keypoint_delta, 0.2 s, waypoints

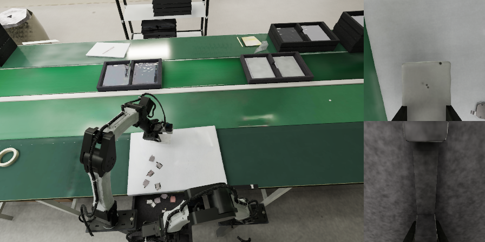R -69 1030 98, 2 100 0, -4 0 100, 18. L -135 875 505, 42 91 -2, -13 3 -99, 39. Camera 958, -2 82 57, 100 3 0

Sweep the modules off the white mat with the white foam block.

R500500500500500518501500482 L496503496503499532493502454
